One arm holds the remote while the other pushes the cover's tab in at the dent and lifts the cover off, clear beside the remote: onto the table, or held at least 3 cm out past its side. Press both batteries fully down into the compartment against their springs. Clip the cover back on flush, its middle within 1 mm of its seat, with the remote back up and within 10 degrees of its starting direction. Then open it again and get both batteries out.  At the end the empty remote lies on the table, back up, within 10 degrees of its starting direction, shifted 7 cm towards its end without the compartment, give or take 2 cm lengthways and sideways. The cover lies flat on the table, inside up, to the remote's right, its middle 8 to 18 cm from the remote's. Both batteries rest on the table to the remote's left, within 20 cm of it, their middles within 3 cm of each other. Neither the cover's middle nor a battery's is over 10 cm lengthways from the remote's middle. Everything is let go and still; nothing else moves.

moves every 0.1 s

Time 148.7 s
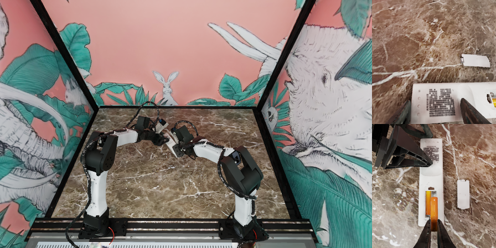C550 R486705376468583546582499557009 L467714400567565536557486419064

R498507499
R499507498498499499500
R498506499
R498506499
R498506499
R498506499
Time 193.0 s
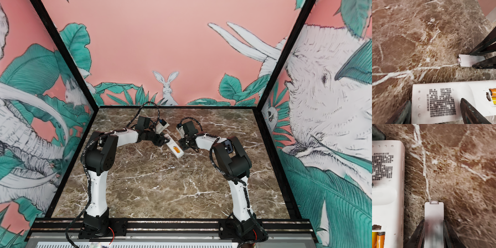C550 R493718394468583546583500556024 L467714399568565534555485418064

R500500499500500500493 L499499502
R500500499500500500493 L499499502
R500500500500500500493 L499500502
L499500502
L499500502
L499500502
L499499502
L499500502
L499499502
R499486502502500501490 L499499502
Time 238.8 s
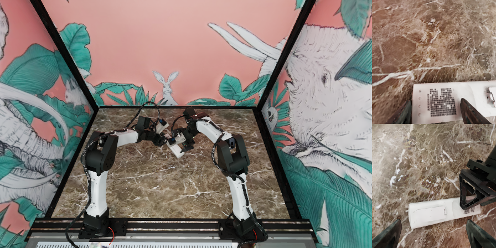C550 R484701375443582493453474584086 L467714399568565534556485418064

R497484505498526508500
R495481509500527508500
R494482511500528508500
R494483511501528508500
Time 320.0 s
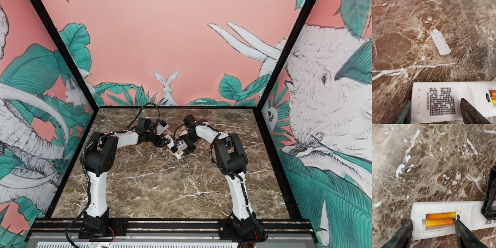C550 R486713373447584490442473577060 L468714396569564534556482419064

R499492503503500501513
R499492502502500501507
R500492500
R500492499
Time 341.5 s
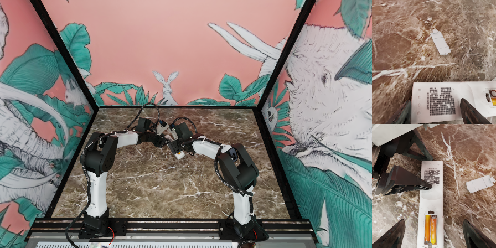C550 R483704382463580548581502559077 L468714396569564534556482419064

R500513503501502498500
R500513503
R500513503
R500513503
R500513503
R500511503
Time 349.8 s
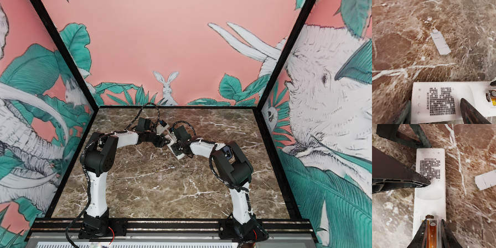C550 R483713382466582546581502558018 L468714396569564534556482419064

R499499499501500500492
R500499499501500500493
R500499499501500500494
R500499499501500500495
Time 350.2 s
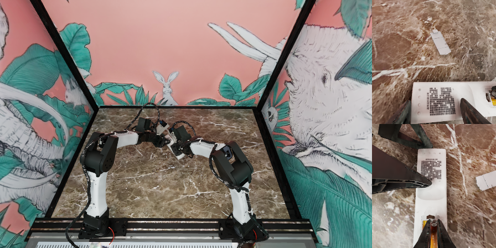C550 R483713382465582545581502558009 L468714396569564534556482419064

R500499499501500500495
R500500499501500500495
R499489501502500501495
R498477504504500503506
R498469504505500503500
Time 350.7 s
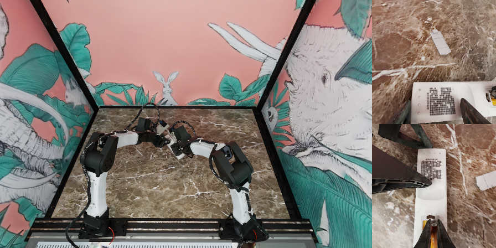C550 R482713382465582545581502559009 L468714396569564534556482419064

R497461504505500504500
R498455505506500504500
R498452506506500503500
R498455508507501503500
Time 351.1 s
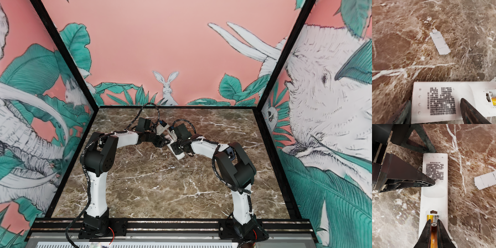C550 R482708381463582544580504560009 L468714396569564534556482419064

R498459510507501503500
R499471509506501502500
R498479510506501501500
R498481510506501501500
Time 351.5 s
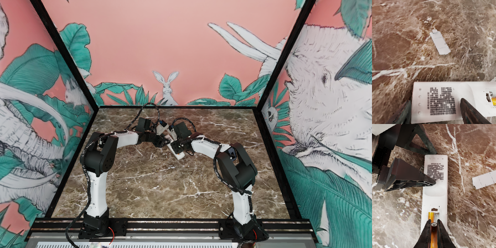C550 R483706380464583543580505560009 L468714396569564534556482419064

R497483511506501501500
R497486512506502501500
R497488512506502501500
R497491512505501501500
R497494512505501500500
R497496512504501500500
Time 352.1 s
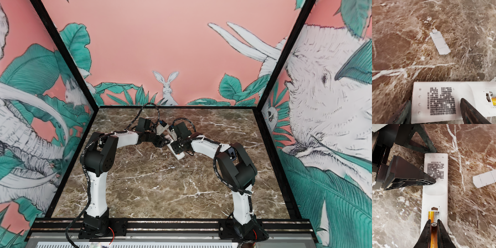C550 R483706380464583542580505560009 L468714396569564534556482419064

R497495512504502500500
R497492512505502501500
R497489512506501501500
R497488512506501501500
R497488512506501501500
R497488512506502501500
R497488512506502501500
R497488512506501501500
R497488512506501501500
R497488512506501501500
R497488512506502501500
R497488512506502501500
R497488512506501501500
R497489512506501501500
R497489512506501501500
R497489512506502501500
R497489512506502501500
R497489512506502501500
R497489512506501501500
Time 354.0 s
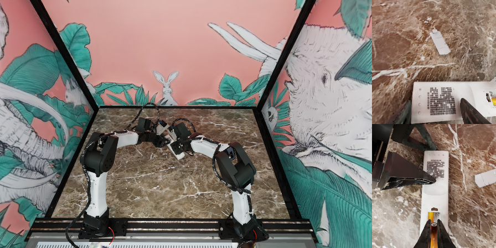C550 R483708380464584541580505560009 L468714396569564534556482419064

R498489512506501501500
R498490510505501501500
R498492509504501501500
R499492509504501501500
R499492508504501501500
R499493508504501500500
R499493508504502500500
R499493508504502500500
R499493508504501500500
R499494508504501501500
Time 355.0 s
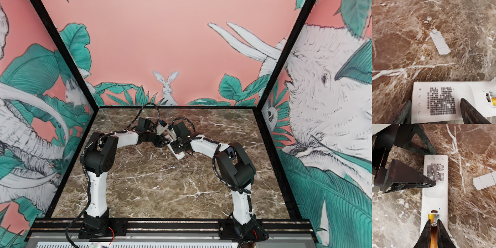C550 R482706381464583542580505560009 L468714396569564534556482419064

R499494507504501501500
R499494507504501501500
R499494507504501500500
R500494507504501500500
R500494507504501500500
R499494507503501500500
R499494507503501500500
R499494507503501500500
R500495506503501500500
R500496506503501500500
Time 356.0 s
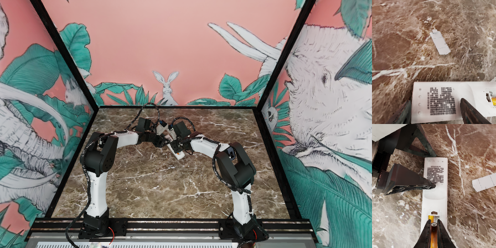C550 R482706382463583543580504560009 L468714396569564534556482419064

R500497505503501500500
R500497505503501500500
R500497505 L500493501501500500520
R500497505 L500487502503500499520
R500497505 L502474501504501498511
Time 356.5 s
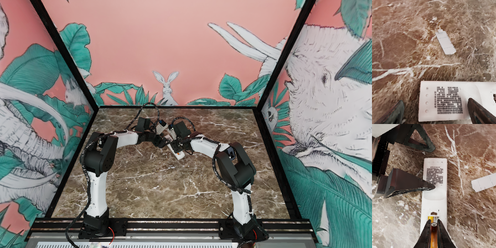C550 R482706382464582544580504559009 L467715398567565536559484420083

R500497504 L505462498504503496500
R500498503 L506462497504503496500
R500499502 L507463498504503495500
L510468500504504494500
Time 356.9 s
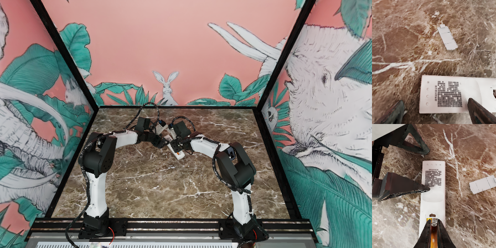C550 R482705383464582545581503559009 L465715397563568536561485422083

L511472500504505493500
L512475500503505493500
L512477500503505493500
L512480500502505493500
L512483499502505493500
L511486499501505494500
L511487499501505494500
L511487499501505494500
L511487499501505494500
L511487499501505494500
L511487499501505494500
L511487499501505494500
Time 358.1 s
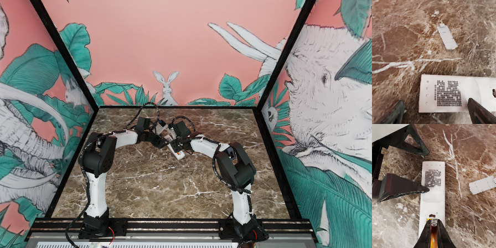C550 R482705383464581545581503559009 L466715396564569535560484422083

L511487499501504494500
L510487501502503494500
L509487502502503495500
L509487502502503495500
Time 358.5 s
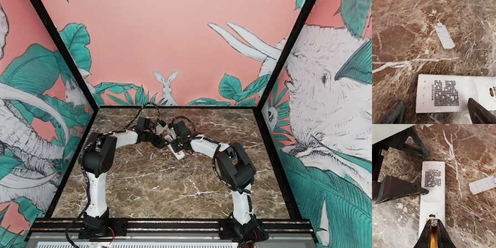C550 R482705383464581545581503559009 L466715396564569534559483421083

L508487503503503495500
L508487503503503495500
L508487503503503495500
L508487503503502495500
L508487503503502495500
L508486503503502495500
L508486503503502495500
L508487503503502495500
L508486503503502495500
L508487503503502495500
L508486503503502495500
L508486503503502495500
L508486503503502495500
L508486503503502495500
L508487503503502495500
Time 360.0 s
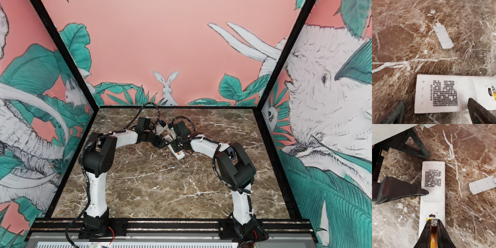C550 R482705383464581545581503559009 L466715395565568533559482421083

L507487504503502496500
L506488504503501496500
L505488505503501497500
L505490504503501497500
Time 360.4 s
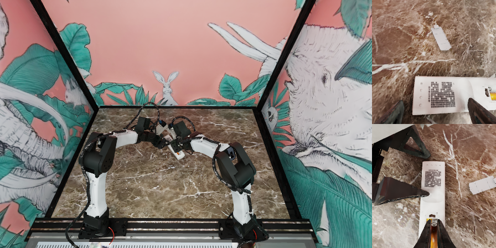C550 R482705383464581545581503559009 L467714395566567532558481421083

L505490504503501497500
L504490504503501497500
L504490504503500498500
L504490505503500498500
L504491505503500498500
L504491505503500498500
L503491505503500498500
L503491505503500498500
L503490505503500498500
L503491505503500498500
L503490505503500498500
L503491505503500498500
L503490505503500498500
L503491505503500498500
L503491505503500498500
L503491505503500498500
L503491505503500498500
L503491505503500498500
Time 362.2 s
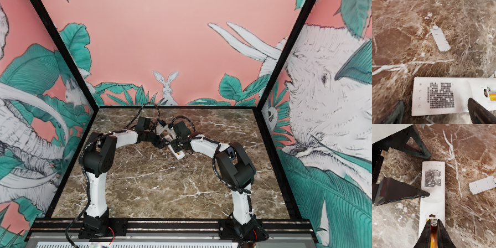C550 R482705383464581545581503559009 L467714395567567532557481420083

L503491505503500498500
L503492504503500498500
L502493502
L502495501
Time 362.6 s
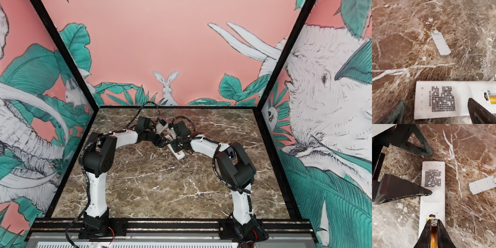C550 R482705383464581545581503559009 L468713397568565534557482420083

L501496500
L501497499
L501497499
L500497499
L500497499
L500497499
L500497499
L500497499
L500497499
L500498499
L500498499
L500498499
L498483503502500499500
L496469507505500499500
L496469507505500499500
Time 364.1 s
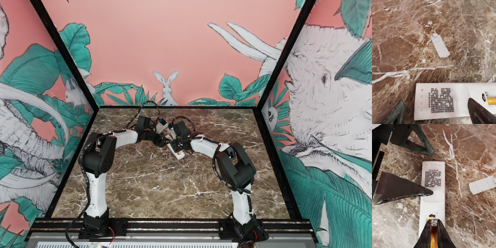C550 R482705383464581545581503559009 L468710397568564535557483419083

L494459510506500498500
L492455510507500498500
L491467507505500499500
L483490511500500501500
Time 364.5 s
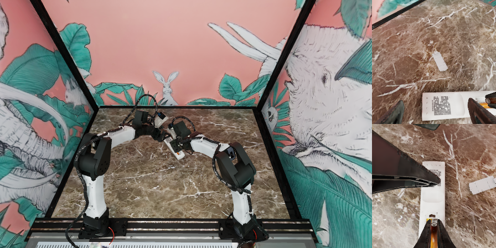C550 R482705383464581545581503559009 L468699400571559539556487418083

L477513516495500503500
L476524516493500504500
R485500501498501499500 L473529518492499505500
R471500502497501498500 L473527517492500505500
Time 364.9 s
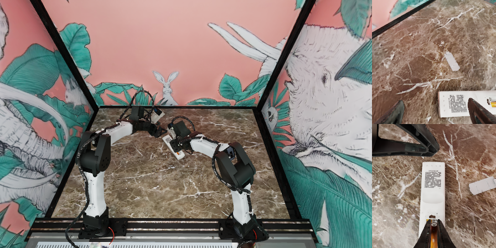C550 R480705384464581546581503559009 L462700407569561539557487419083

R458500503495501496500 L473517521495501504500
R456505498493502495500 L470511525497501503500
R460510494491503493500 L468513525497501503500
R469514492490505492500 L470517522496501503500
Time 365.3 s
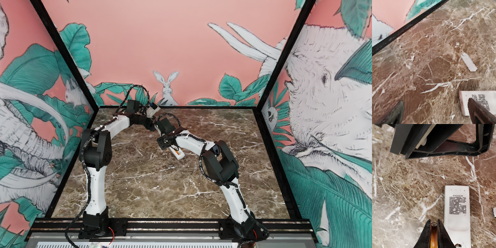C550 R463704386465583543580503560009 L454698418568561541558490419083

R476516492490505491500 L472519519495501503500
R483516491490504492500 L475519515494501502500
R489514491491504492500 L478518513494501502500
R493512491492504493500 L480517510494501502500
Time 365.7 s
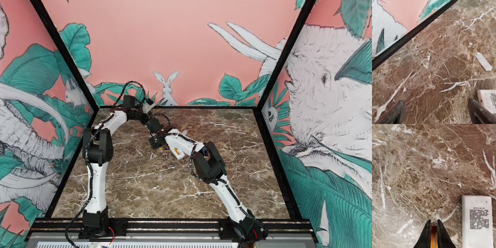C550 R454708387470587539581503558009 L448698426567561542559491419083

R495510491493503493500 L484518505494501502500
R498512490494502494500 L489521498493501501500
R501513490494502494500 L492524493493501501500
R503515491495502494500 L494524492493501501500
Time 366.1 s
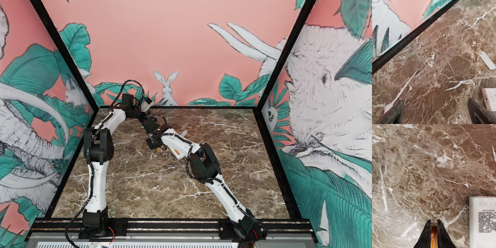C550 R452710386473589536582502557009 L446698428567562541558491419083

R502514493496502495500 L494525493493501501500
R503513492496501495500 L493525493493500501500
R504511491496501495500 L493524493493500501500
R504509492496501496500 L494523494494500501500
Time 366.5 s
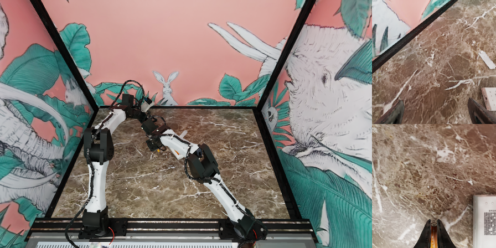C550 R452713385476591534582501557009 L446698428567562541558491419083

R503506493497501497500 L494523494494500501500
R503505494498501497500 L493523494494500501500
R502504494498501498500 L493523494494500501500
R502504494 L494523494493500501500
R502504494498501498500 L493523494493500501500
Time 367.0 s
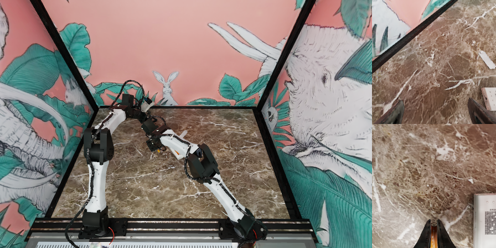C550 R453713385476591533583501556009 L446698427567562541558490419083

R502504494498500498500 L493523494494500501500
R502504494498500498500 L493522494494500501500
R502504494498500498500 L493522494494500501500
R502504494498500498500 L494522495494500501500
R502504494498500498500 L494522494494500501500
R502504494 L493522495494500501500
R502504495 L493522495494500501500
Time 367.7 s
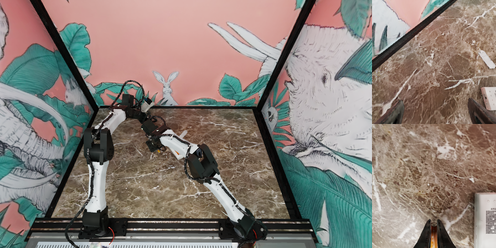C550 R453714384477592533583501556009 L446699427567562540558490419083

R502503496 L493522494494500501500
R502503498 L493522495494500501500
R502502499 L494522495494500501500
R502502499 L494522494494500501500
R502502499 L493522495494500501500
R501502499 L493522495494500501500
R501502499 L494522494494500501500
R501502499 L493522495494500501500
R501502500 L493522495494500501500
R501502500 L493522495494500501500
L494522494494500501500
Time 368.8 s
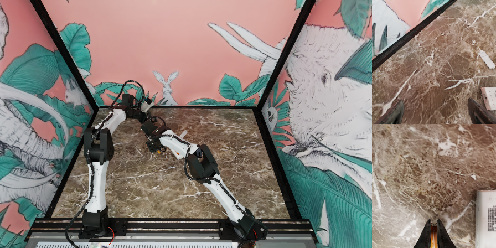C550 R453714383477592532583501557009 L446699427567563540558490419083

L494522495494500501500
L494519495495500501500
L495516495496500500500
L495514496496500500500
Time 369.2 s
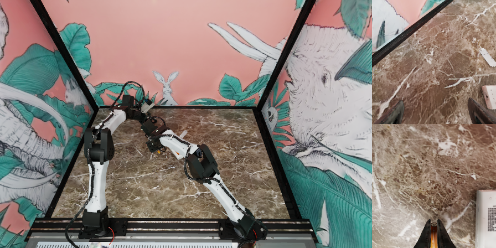C550 R453714383477592532583501556009 L446701427567563539558489419083

L495514496496500500500
L495513496496500501500
L495513496496500501500
L495513496496500501500
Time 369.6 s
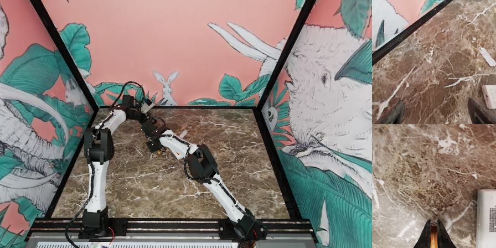C550 R453715383478592531583501556009 L446701427567563539558489419083

L495513497497500500500
L495513497497500500500
L496512497497500500500
L497511497
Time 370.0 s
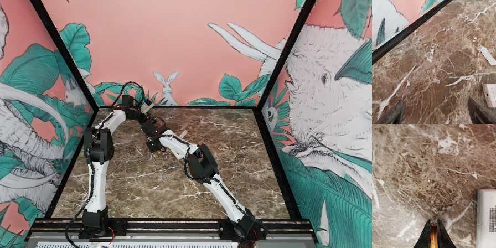C550 R453715383478592531583501556009 L445701427567564539558488419083

L498511497
L498511497
L498510497
L498510497
L498509497
L498510497
R500501501 L498510497
R499503501 L498510497
R499506501 L498509497
R500509500499500499500 L498510497
R500507500 L498509497
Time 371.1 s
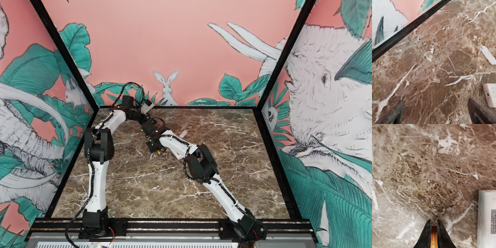C550 R453716383478593531583501556009 L445702427567564538558488419083

R500508500 L498507497
R501508500 L498507497
R501506500500500499500 L498507497
R500506500 L498507497
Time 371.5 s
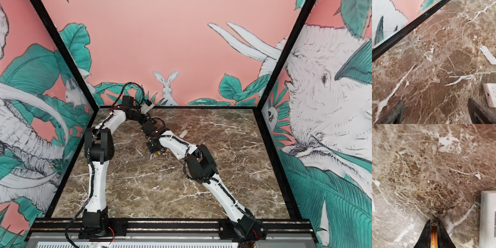C550 R453717383479593531583500556009 L445702427567564538558488419083

R501506500 L498507497
R500504499 L498507497
L498506497
L498506498
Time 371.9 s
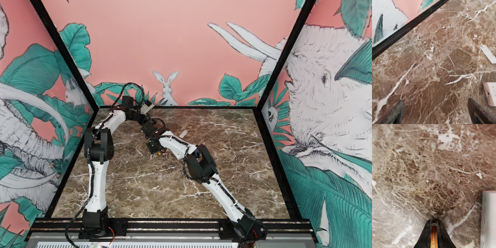C550 R453718383479593531583500556009 L445703426567564538558487420083

L499504498
L500503499
hold
hold
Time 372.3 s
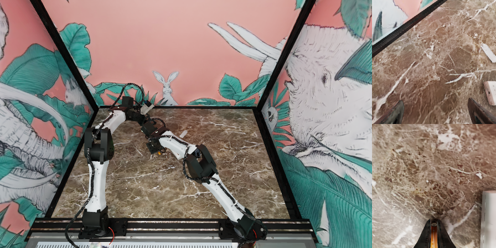C550 R453718383480593531583500556009 L444704426567564537558487420083

R499500500500499501514
R500499501500500501506
hold
hold
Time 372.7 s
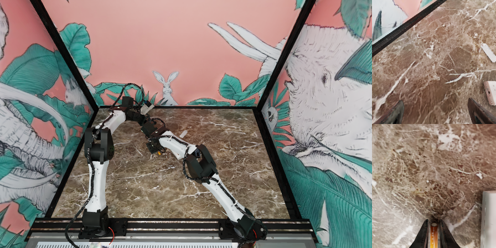C550 R453718383479593531583500556015 L444704426567564537558486420083

hold
hold
hold
R499485501502499502500
R498470503503500504500
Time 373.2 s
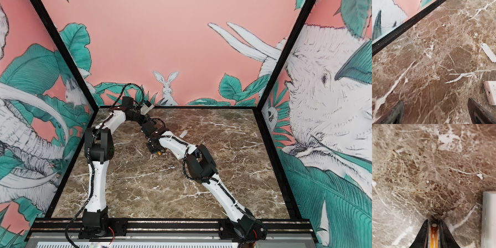C550 R453718383479593531583500556015 L444704426567565537558486420083

R497455504505500506500
R495440506507500508500
R495440506507500508500
R504445503506499508500
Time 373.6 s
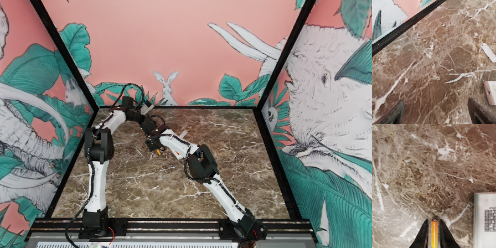C550 R452711384476591534583501556015 L444704426567565537558486420083

R514458498504499506500
R528467493504499508500 L506492494502500500500
R534469496506498511500 L511484487503500500500
R528469501507498513500 L512478487505500500500
